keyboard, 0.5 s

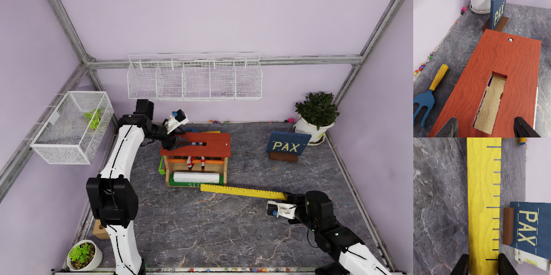R 284 762 328, -24 61 76, 9 -76 64, 27. L -98 640 527, 78 57 25, 30 1 -95, 52. Camera 872, -1 77 64, 100 2 0

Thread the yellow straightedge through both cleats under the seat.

R> d92 r26 w30 i13 x16
